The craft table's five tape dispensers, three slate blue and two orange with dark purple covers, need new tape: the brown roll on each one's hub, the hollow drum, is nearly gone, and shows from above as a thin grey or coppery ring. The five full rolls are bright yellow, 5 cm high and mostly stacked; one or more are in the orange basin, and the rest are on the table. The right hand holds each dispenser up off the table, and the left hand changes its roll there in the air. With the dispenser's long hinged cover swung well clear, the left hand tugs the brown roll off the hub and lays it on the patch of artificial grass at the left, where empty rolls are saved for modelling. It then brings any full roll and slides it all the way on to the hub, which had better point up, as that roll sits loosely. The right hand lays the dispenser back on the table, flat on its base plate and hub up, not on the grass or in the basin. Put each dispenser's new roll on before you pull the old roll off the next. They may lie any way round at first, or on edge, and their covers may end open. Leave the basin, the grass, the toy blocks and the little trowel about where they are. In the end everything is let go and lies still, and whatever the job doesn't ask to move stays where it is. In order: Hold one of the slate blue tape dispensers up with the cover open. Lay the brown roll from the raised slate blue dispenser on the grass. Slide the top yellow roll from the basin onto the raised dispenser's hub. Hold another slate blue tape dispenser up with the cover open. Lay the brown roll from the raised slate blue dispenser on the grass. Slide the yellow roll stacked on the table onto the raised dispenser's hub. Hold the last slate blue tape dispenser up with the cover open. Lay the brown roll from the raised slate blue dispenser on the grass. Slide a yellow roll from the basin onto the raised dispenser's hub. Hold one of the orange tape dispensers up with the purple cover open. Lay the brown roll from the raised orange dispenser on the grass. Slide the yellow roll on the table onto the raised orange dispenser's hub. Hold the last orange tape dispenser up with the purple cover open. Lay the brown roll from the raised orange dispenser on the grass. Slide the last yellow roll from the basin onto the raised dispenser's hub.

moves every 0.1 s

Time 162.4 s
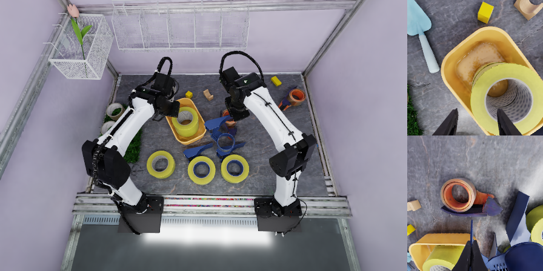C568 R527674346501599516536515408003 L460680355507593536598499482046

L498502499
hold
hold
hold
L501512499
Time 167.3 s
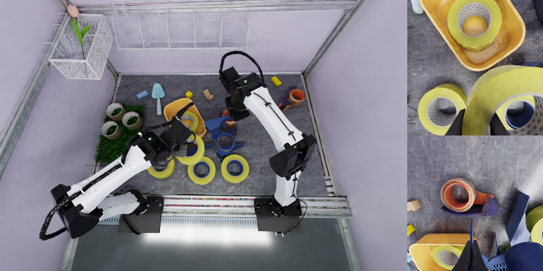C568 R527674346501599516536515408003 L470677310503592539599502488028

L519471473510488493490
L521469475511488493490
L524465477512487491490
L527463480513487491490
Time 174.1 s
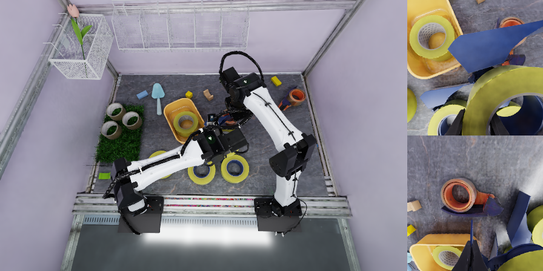C568 R526674346501599516536515408003 L505673316498586552600498508028

L504500502498501496490
L504500502499501497490
L504499502
L503499501
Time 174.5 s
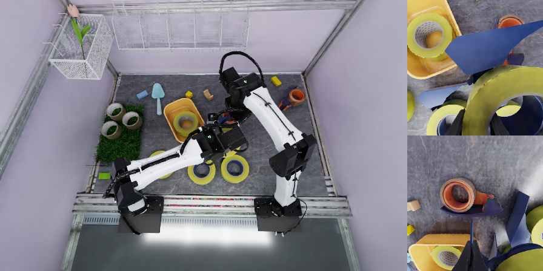C568 R527674346501599516536514408003 L506674316500586550600497507028

L502499501
L502499501
L501499500
hold
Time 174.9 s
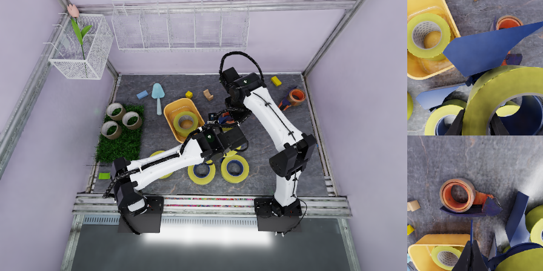C568 R527674346501599516536514408003 L507674316501586550600496506028

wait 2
L499502500
L500506501
L499506501
L499507500
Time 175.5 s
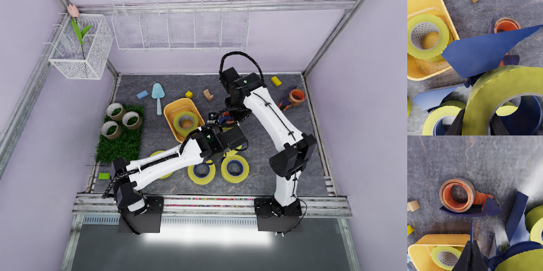C568 R527674346501599516536514408003 L507673317502586551600494507028

L498508499499500502515
L497507499499500502515
L497507499499500502513
L494512497498500505500
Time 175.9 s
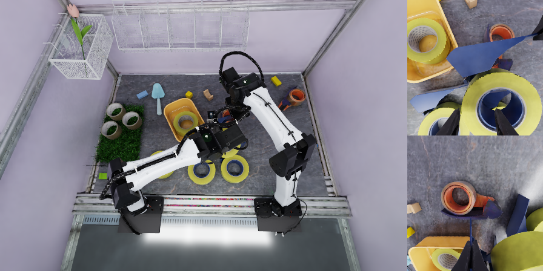C568 R527674347503598517536515408003 L508670318506584553599489507041

R497499498 L493517495496500507500
R497499498 L493518495496500507500
R498499498 L492502492496501506500
R498499498 L492485491497501506500
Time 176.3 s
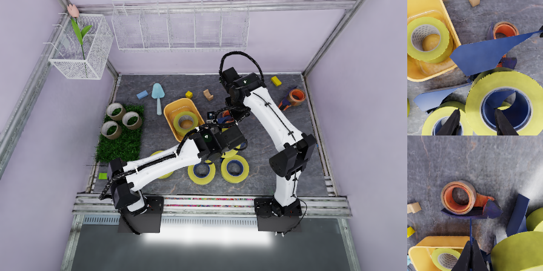C568 R527674347503599517536515408003 L506671317503585552599493507041

R498499499 L493470490498501504500
L483469494501503502500
L468480496503505502500
L458489496503507503500
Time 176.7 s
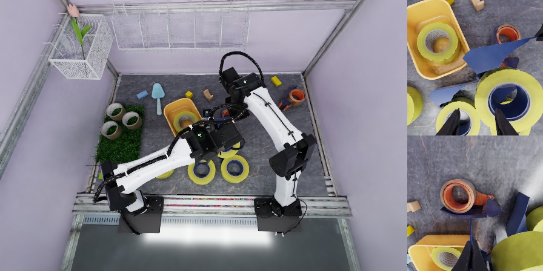C568 R527674346502599516536515408003 L500665315501585552600495505041

R514503495499498501497 L457488500505508501500
R528507490498497501497 L463486505507509499500
R538509484498495501497 L465490505508510499500
R531499491501495501497 L479493504506509499500
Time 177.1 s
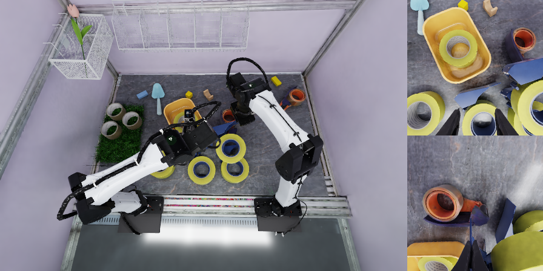C568 R535679341502600509537508407003 L485663316503583556600497500041

R529495494503494503497 L479492505506509499500
R528498494503493503497 L478492506507510498500
R534506488501492503497 L469494505507510498500
R528504490500493502497 L480492502505510497500
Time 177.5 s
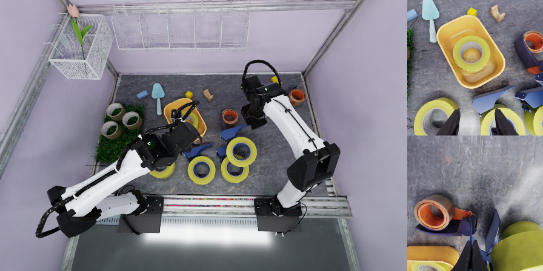C568 R545680338500600509540509409003 L473662317504580560600498496041

R529504492501493501497 L483491503505511497500
R529504492501493502497 L482493504505512498500
R535508486500492502497 L472496504505512498500
R528505488499493501497 L483494502505511497500
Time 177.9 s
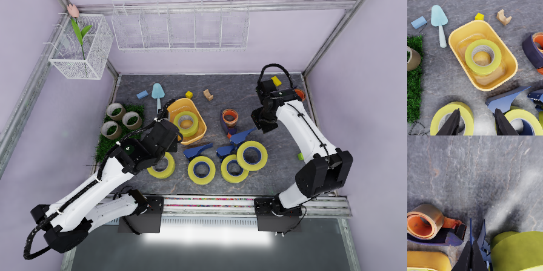C568 R555683334497600508542508410003 L461662318506577563600498492041

R530505489500493501497 L486491503506513497540
R530506489500492501497 L485493504506514498540
R536510483498492501497 L475494505507514498532
R530507486498493500497 L485492503506513497511
